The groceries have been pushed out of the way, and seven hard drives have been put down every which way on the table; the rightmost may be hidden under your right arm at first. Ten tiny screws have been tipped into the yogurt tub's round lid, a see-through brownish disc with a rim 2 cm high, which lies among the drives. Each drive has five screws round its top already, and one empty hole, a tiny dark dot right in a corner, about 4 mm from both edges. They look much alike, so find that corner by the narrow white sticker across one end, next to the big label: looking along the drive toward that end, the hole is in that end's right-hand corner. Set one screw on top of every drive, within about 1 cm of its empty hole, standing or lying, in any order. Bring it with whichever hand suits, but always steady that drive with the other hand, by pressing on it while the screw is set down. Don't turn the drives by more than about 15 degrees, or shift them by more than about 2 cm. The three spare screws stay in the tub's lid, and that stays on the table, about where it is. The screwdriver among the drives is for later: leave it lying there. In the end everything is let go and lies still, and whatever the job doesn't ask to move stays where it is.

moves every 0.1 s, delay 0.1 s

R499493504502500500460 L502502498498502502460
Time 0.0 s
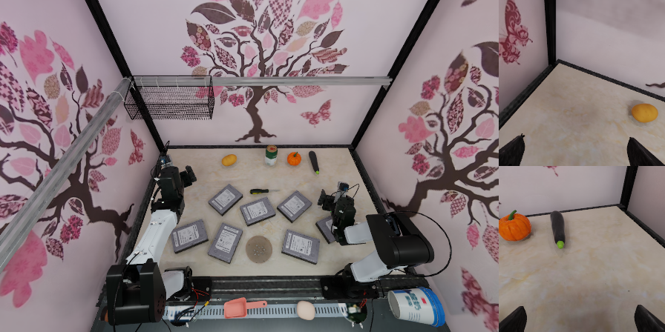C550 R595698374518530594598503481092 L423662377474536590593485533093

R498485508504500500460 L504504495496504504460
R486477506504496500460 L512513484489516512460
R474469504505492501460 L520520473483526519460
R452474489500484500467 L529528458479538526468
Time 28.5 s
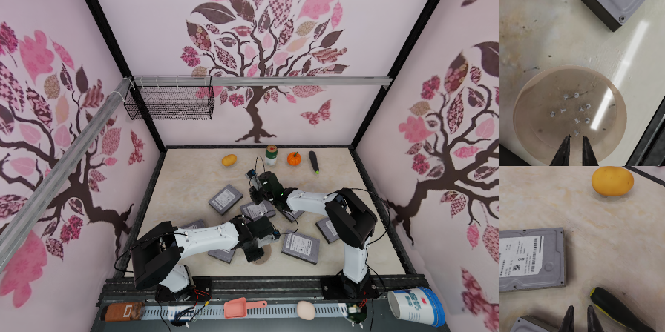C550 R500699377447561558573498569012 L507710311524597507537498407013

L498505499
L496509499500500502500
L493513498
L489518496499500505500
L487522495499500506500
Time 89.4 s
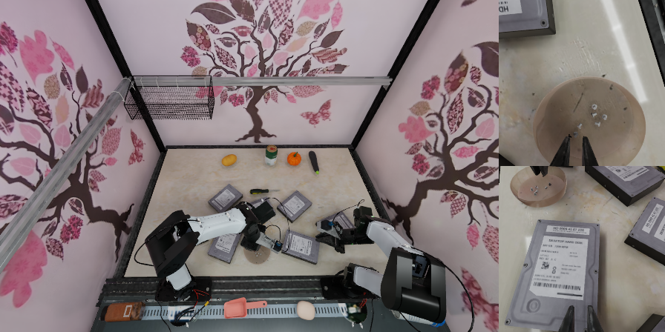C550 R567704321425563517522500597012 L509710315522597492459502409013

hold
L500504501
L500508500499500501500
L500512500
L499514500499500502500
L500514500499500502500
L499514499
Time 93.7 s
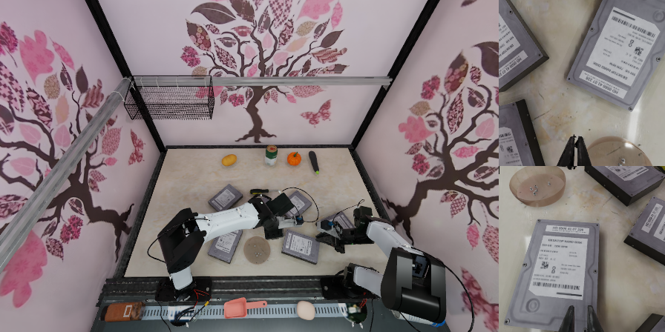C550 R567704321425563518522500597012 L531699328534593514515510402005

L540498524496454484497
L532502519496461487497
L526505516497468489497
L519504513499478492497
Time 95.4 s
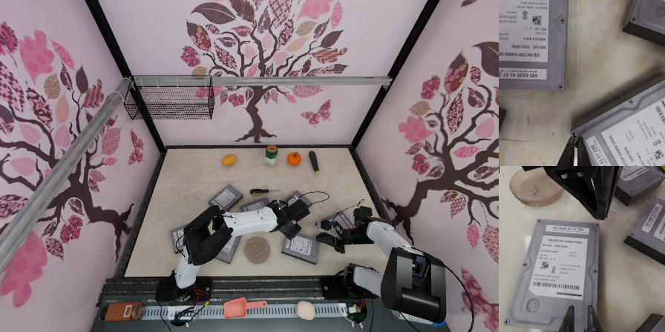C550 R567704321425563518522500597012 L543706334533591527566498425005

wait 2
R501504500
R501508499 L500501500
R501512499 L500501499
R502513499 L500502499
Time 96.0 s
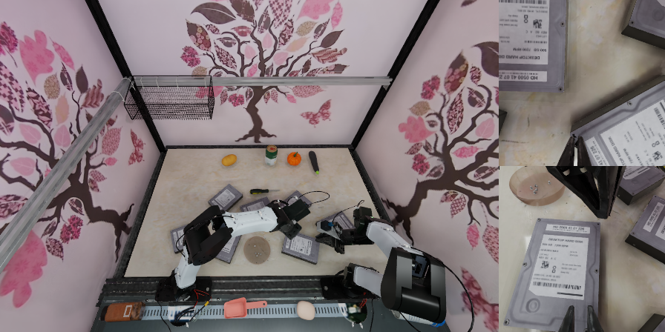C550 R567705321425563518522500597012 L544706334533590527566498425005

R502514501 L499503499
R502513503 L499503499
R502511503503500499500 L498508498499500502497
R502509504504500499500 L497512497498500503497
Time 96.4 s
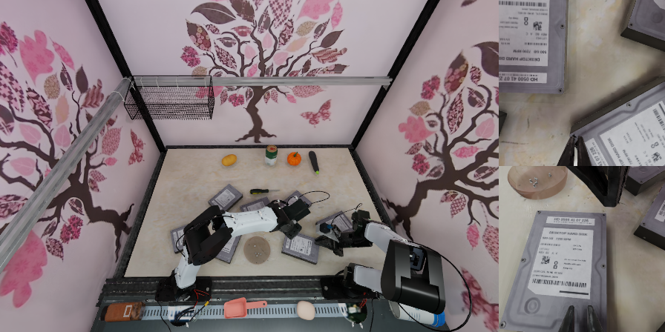C550 R567710319424563516523502597012 L544706335534590527566498425005

R502507504503500499500 L496516498498500504497
R502506503 L496518497497500505497
R502506503 L496516498498500504497
R501507502 L496512498498500503497
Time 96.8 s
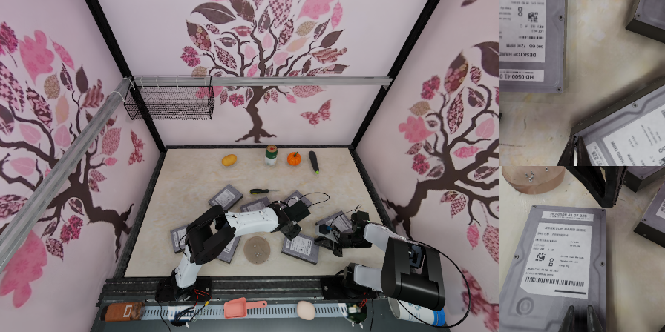C550 R567712320425563518523500597012 L544709334532591526566499425005

R501505501 L497508498
R501505501 L497507498
R501504502 L497507498
R501504502 L497507498
R501505502 L497507497
R502504502 L497507497
R502504502 L497507497
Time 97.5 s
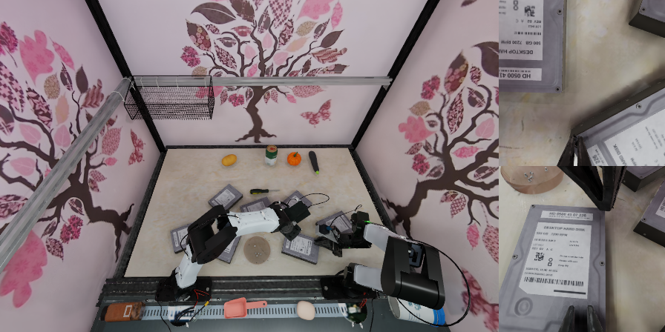C550 R567712320424563518523500597012 L543710334531592526566499425005

R502504502 L497506498
R501504502 L497504498
R501504502 L497503498
R501504502 L498503498
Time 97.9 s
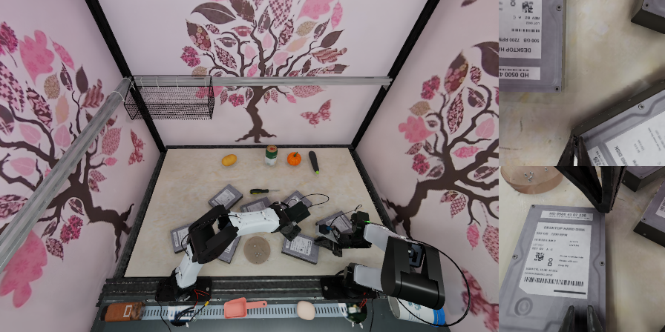C550 R567712320424563518523500597012 L543711334530592525566499425005

R502504502 L498502498
R502504502 L499501499
R502504502
R501504502
R501504502 L500501499499500501514
R501504502 L500501499499500501509
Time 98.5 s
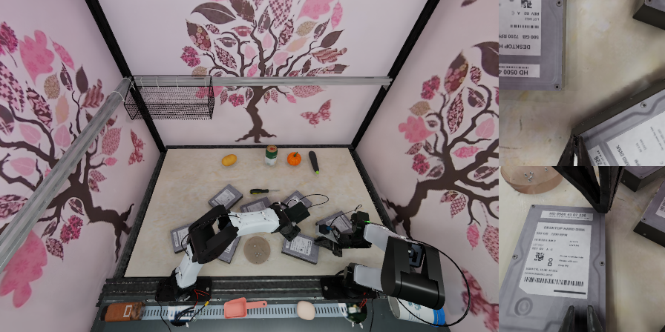C550 R567712320424563518523500597012 L543712334530592525566499425005

R502504502 L499501499500500501506
R502504502 L498501500
R502504502 L498501500
R501504502 L498501501
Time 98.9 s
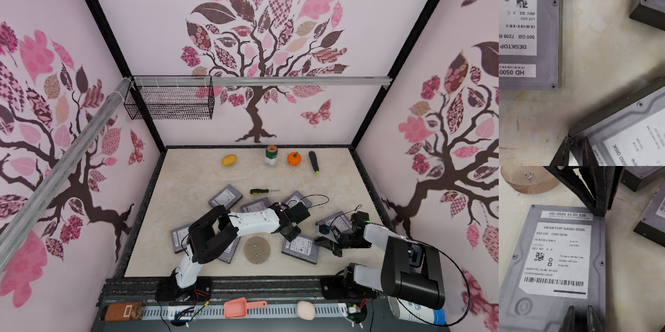C550 R567712320424563518523500597012 L543712333530592524565499424013

R501504502 L498501501
R501504502
R502504502
R502504502 L500493501501499499500
R501504502 L501487502501499498500
R503495507504499499500 L501470502503500494500
R505486512505499498500 L501454501505501491500
R505471514506499498500 L490442496506503489500
R505457515507499498500 L482433492508505487500
R502456505506499498500 L463450485506509492500
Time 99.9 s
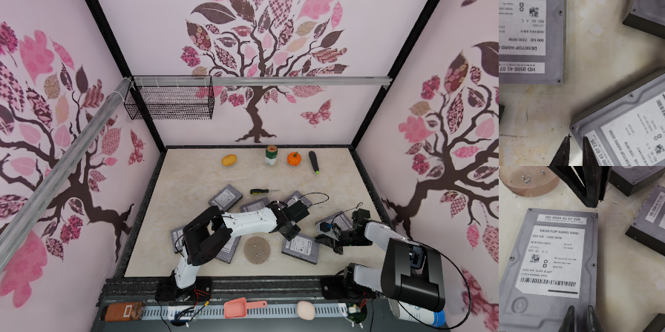C550 R568708323425563520523496597012 L541705332533591526565498424013

R498462492 L450471481503512498500
R496479485 L441497477500515505500
R497490486496500501500 L438513474497517508500
R499498492494500502500 L448520474495517509500
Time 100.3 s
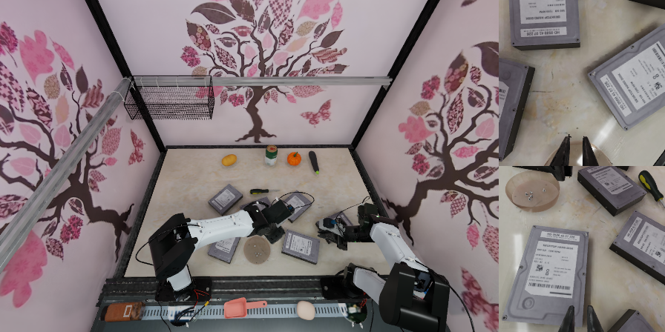C550 R568698323426563524523490597012 L524699327533591525558501419013

R500502495494500502500 L457521477495516508500
R500503498494499502500 L475518484495512505500
R500502499496499501500 L485516488495509503500
L495509493497506500500
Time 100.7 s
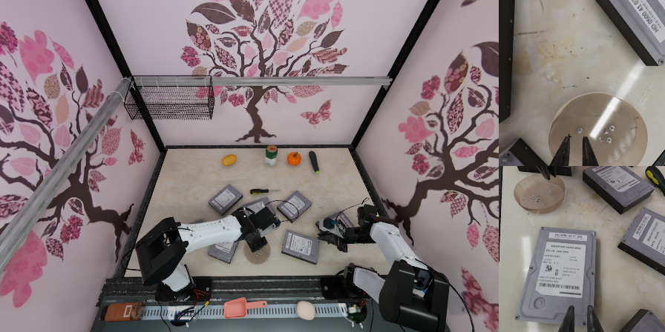C550 R568698321425563520523497597012 L509708320523596515548503412013

L500507496497504500500
R500498501 L501505497498503499500
R500498501 L502502498498502498500
R500497501 L503498498499502497500
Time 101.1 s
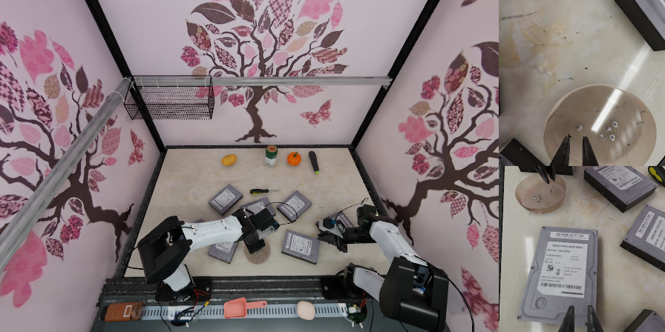C550 R568699320425563519523499597012 L507711319520597512545502411013

R501497501 L503497498499501496500
R501497502 L503497498499501496500
R500498501 L503497498499501496500
L504497499500501497500
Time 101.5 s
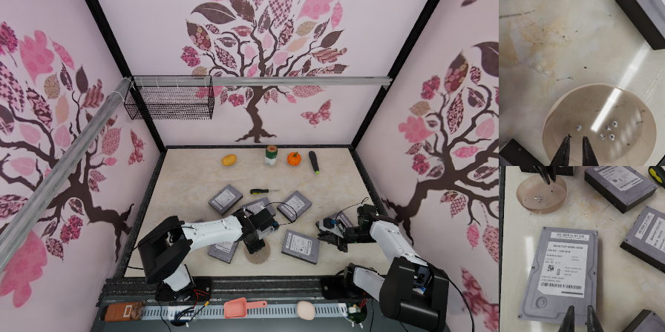C550 R568698320425564518523499597012 L507711319520597511545501411013

L504496500501501497500
L504495501501501497500
L503496501
L502497501
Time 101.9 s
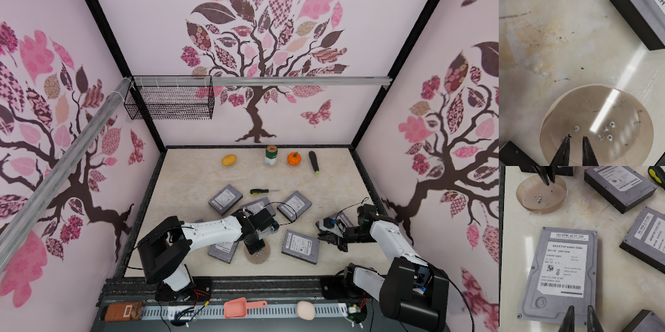C550 R568698321425564519523499597012 L508711318522597511544500410013

hold
hold
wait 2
L499504500
L498508500500500502500
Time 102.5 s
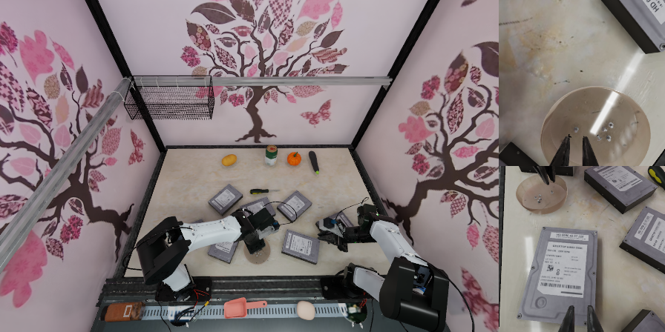C550 R568698321425564519523499597012 L508710319523597511544500410013

L498512501500500503500
L498514502500500504500
L498517501499500504500
L496520500499499505500
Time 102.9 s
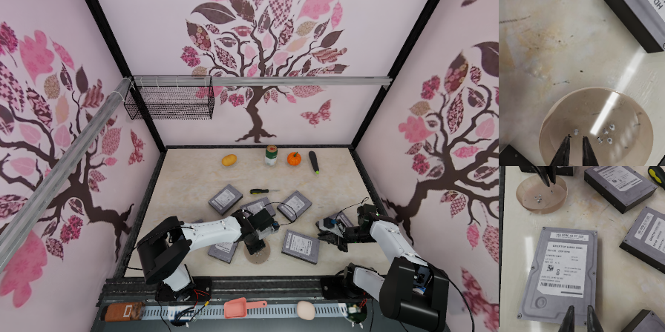C550 R568698321425564519523499597012 L508712319523597511544500410013

L496518500499499505500
L497515500499499504500
L498512501499500503500
L498511500499500503500
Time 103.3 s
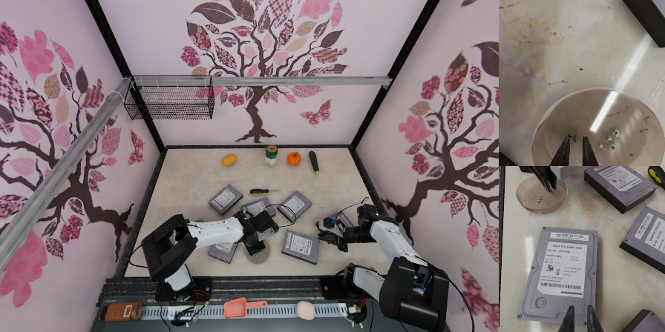C550 R568698321425564519523499597012 L507715318521597510544500410013

L497510500499499503500
L497509500499499504500
L496509500500499504500
L496508500500499504500
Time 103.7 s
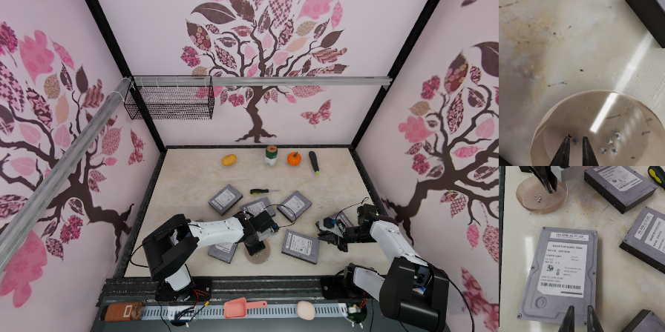C550 R568698321425564519523499597012 L507716318521597510544500410013

L497508500500499503500
L498507500
L498504500
hold
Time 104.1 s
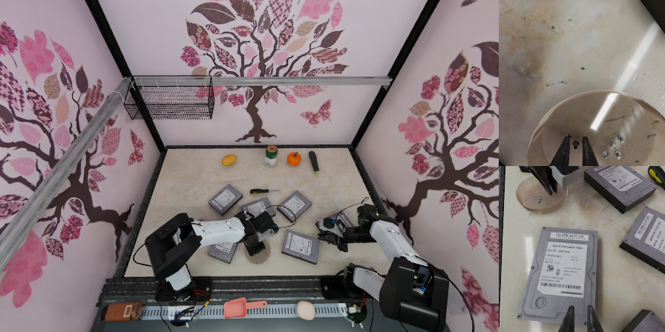C550 R568698321425564519523499597012 L507718318519598509544500410013

hold
hold
L499500500500500500488
L499500500500500500488
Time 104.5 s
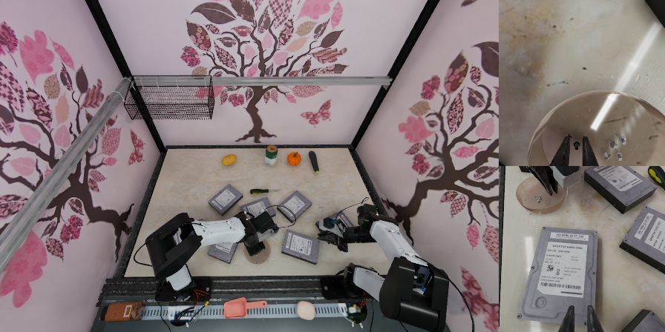C550 R568698321425564519523499597012 L507718319518598510545500410009

hold
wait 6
R503500505502501499500 L507489504502500497497
R505500511503502497500 L515477509504500494497
R510501525506506490500 L524457515507500488497
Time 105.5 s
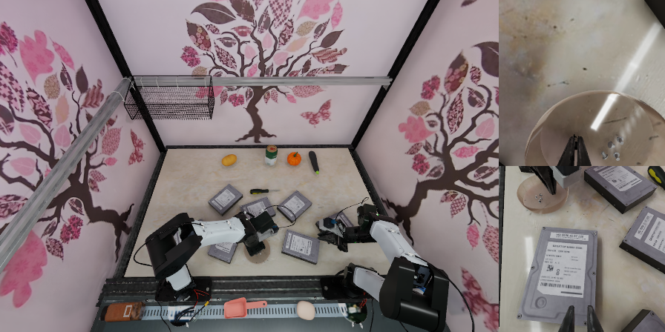C550 R568698321425564519523498597012 L507718319519598510545501410004

R515500538508511485500 L532437521510500483497
R517497550509518482500 L537428529512497480497
R518493558510525483500 L535432533511495481497
R516489564509531487500 L534452544509491483497
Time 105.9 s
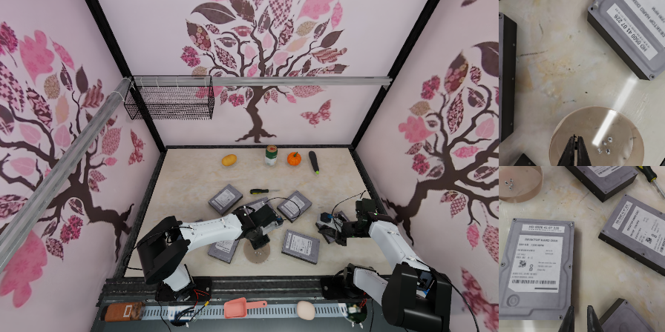C550 R571699329436572528531491595012 L514704324531593518545502411004

R516486569509536491500 L535467555508488484497
R512483573509540497500 L540483564507486485497
R509481575511542502500 L545493570507486486497
R504481574511543507500 L545499569507487487497
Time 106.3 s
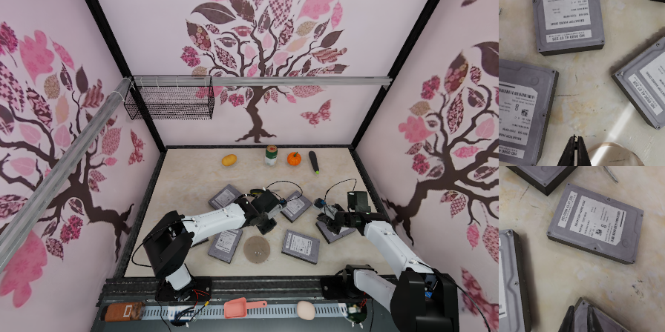C550 R572699343454577545556485582012 L522699339537589527556502417004

R501480573512544511500 L543500567507488487497
R497482568513543514500 L537498557506491489497
R494483564513542516500 L532496549505493491497
R494489553512536515500 L525493535505495492497
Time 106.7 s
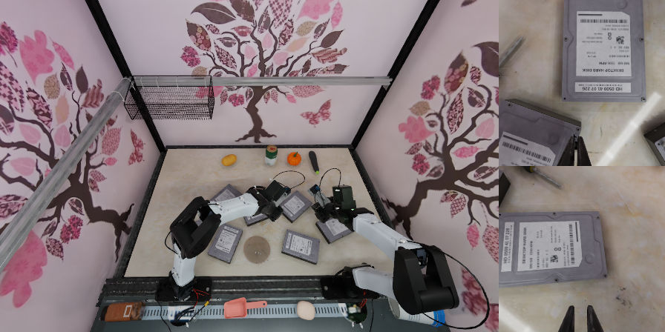C550 R570702358470576558582490556012 L530706355538587533565500424004

R494493543510530513500 L520492525504497494497
R497493534509521509500 L515492516503498495497
R498493526508514506500 L513492514503499495497
R499489522509508503500 L512490513503499495497
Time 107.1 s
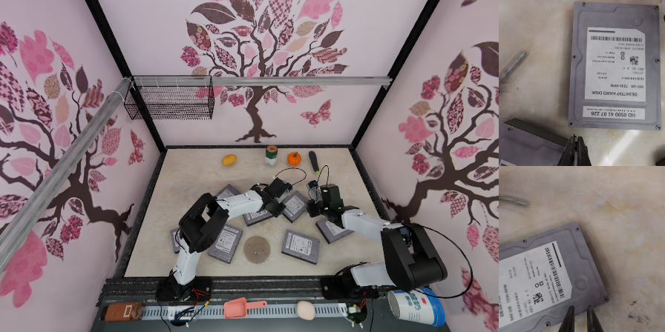C550 R568708364479576562594499533012 L533708360537586534567500426004

R498486520510505502500 L511489512503499495497
R497484519510503501500 L511489512504499495497
R497483518510502501500 L512488512504500495497
R497483518510501501500 L511488512504500495497
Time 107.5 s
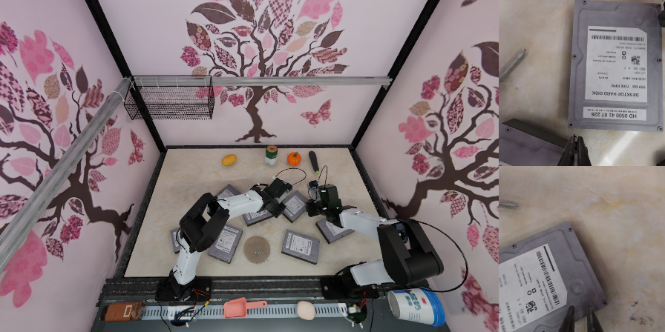C550 R568709365482576562596500528012 L533708360537586534567500426004

R497483518510501501500 L511488512504500495497
R497483518510501501500 L510489511503500495497
R497483517510501501500 L508491508502500496497
R497483516509500501500 L505495504
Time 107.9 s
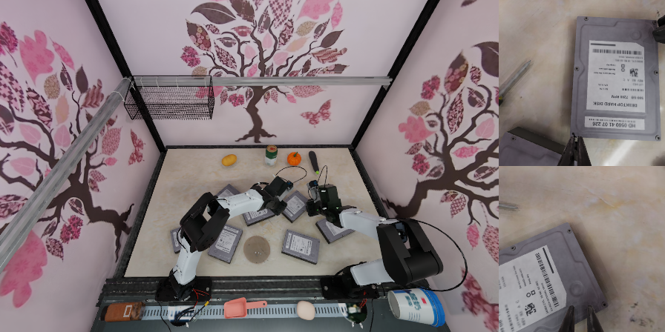C550 R568709366482575563596500528012 L535706363540584536568500426004

R497486513507500501500 L502499500
R498490509505500501500 L501501498
R499495504 L500501498
L500501498
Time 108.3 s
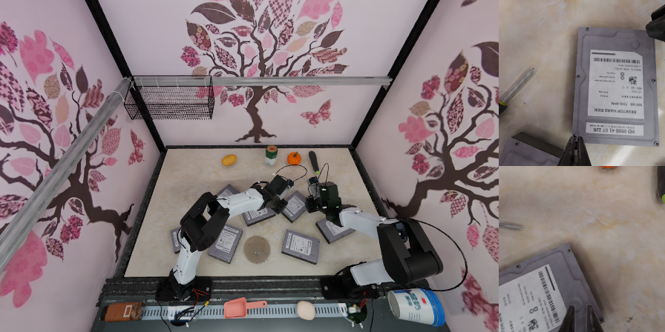C550 R567705369481570568596499527012 L536705364541583537568500427004

hold
R500502498
R500502498
R501502498
R501501498
R501502498
R501502498
R501502498
R501501499
R501501499
R501502498
R500501498
R500501498
R500502499
R501506498498500499500 L499502500
R501511497496500499500 L500502500
R502516497495500498500 L500506500499500502497
R502520496494500498500 L500509501
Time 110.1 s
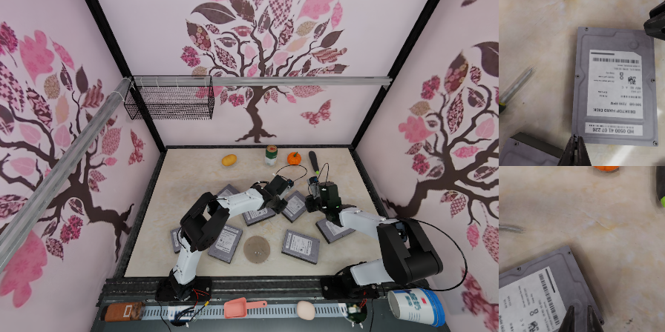C550 R567706370481570569596499527012 L536705363541583537568499427004

R501518496495500498500 L500511501
R501514497496500499500 L500510502499500502497
R501511498497500499500 L500508502499500502497
R502511498 L500508502
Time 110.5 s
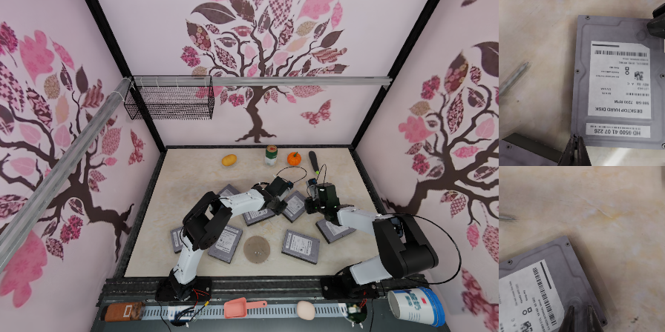C550 R568710369482574565596499527012 L535709363539585535568499427004

R501511497497500499500 L501506502500500502497
R501512498 L501503502
R500510498 L501502502
R500508498 L501502502
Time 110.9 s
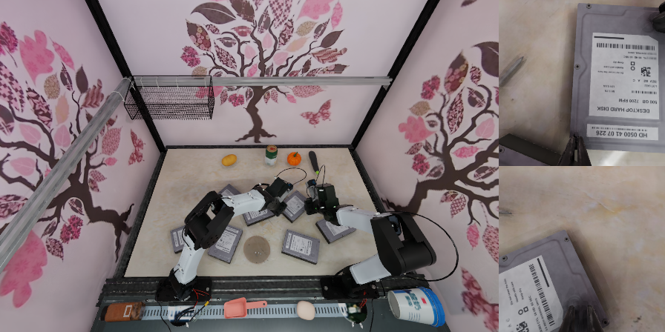C550 R568712368483575564596499527012 L535711363538586534568499427004

R500505499 L501501502
R501505499 L501501503
R501505499 L500501503
R500505499 L500501503
R500505499 L501502502
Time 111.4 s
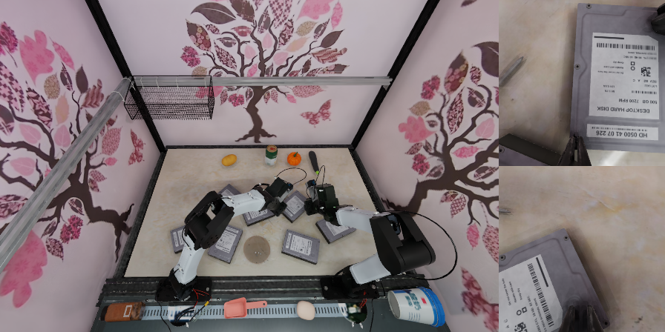C550 R568712368482575564596499527012 L535711363538586534568499427004

R501505499 L501501502
R501505498 L501501502
R501505498 L501501502
R501505498
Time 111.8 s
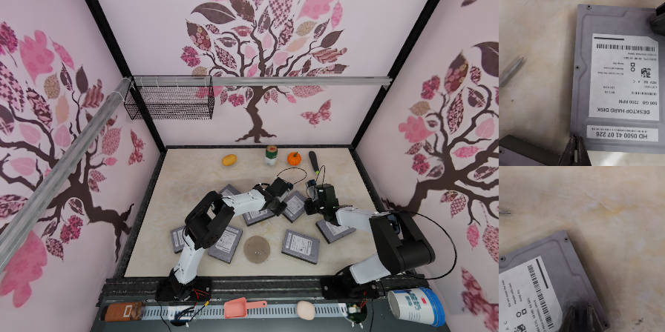C550 R568712369482574564596499527012 L535711363538586534568499427004

R501505498
R501505497 L500501501500500500514
R500505497 L500501501500500500509
R501505497 L500501501500500500506
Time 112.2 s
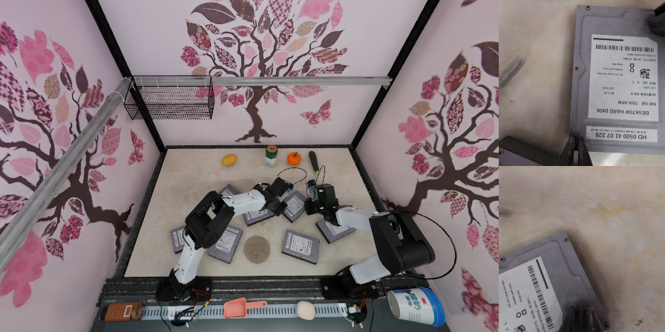C550 R568712369482574565596499527012 L536711363538586534567499426010

R501505497 L497501503
R501505497 L498501502
R501505497 L498501502
R501505497 L498501502
R501505497 L498501502
R501505497 L498501502
R501505497 L498501502
R501505497 L498501502
R500493503501500500500 L501493504502499499500
R499481509504500501500 L503485506504499497500
R495462513509499502500 L504467512507499492500
R491443517513499503500 L505450517511498488500
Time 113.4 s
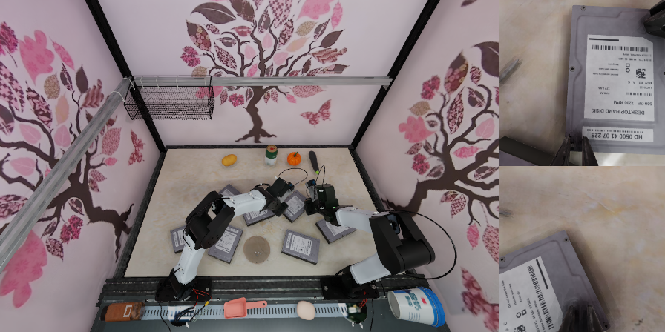C550 R568712369482574565596499527012 L536711362538586534567499426013

R478435506512496505500 L494437531515494484500
R468437494510493505500 L483427541518491482500
R451461470500488504500 L464437548518487483500
R442482455491485502500 L452454552516485486500
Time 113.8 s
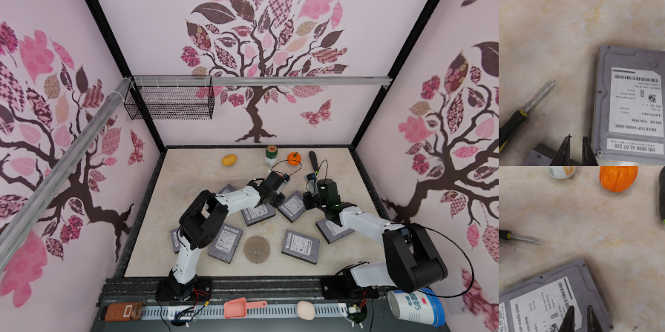C550 R561697369475566571594499534012 L532701373544578546573499431013

R435494446486484499500 L443473553514484489500
R434496443484483498500 L440482553512484491500
R436495442485484496500 L442484549512485492500
R438496441485485494500 L446484547512486493500
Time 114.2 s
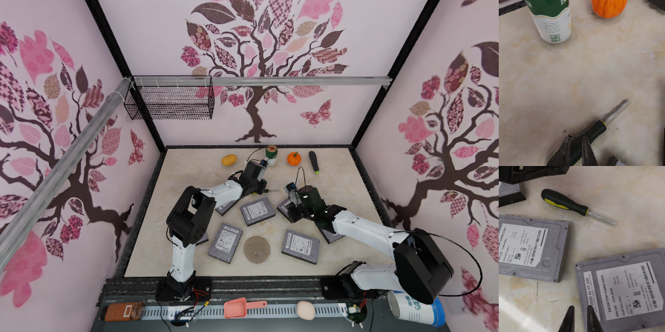C550 R538697351461575554583504555012 L511699392538569562585500448013

R442503439484485491500 L457490537509489495500
R445506437484485488500 L467497528506492497500
R452512438486487485500 L483501514503496498500
R456515439488488483500 L494499506
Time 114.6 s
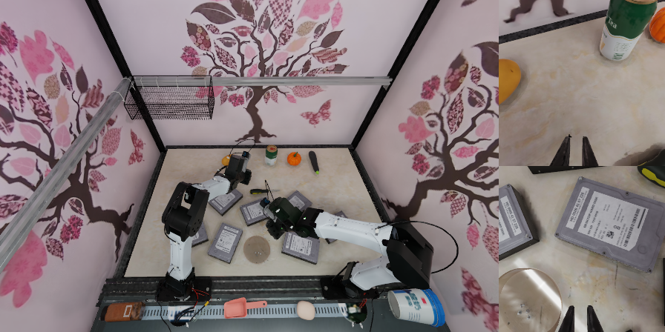C550 R516699330459585532569507572012 L494699405530564571592500462013

R467517449491491484500 L503494501503501498500
R475517460493494485500 L505492499503502498500
R489513478496498488500 L505493498502502499500
R495509490498500491500 L505493497
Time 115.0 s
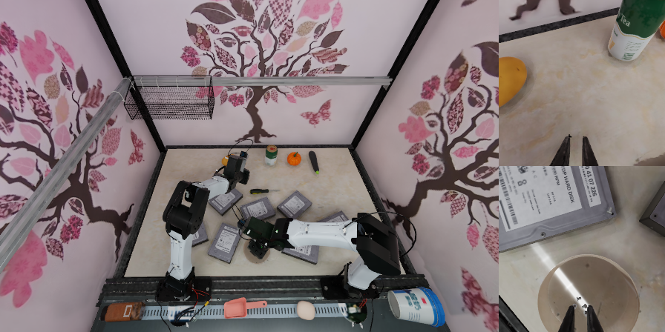C550 R503708313469594517558504581012 L493700406529563572593500463013

R502505497499502493500 L505493497
R503501500499502495500 L505492497
R502496500500502497500 L505492497
R501493500 L505492497
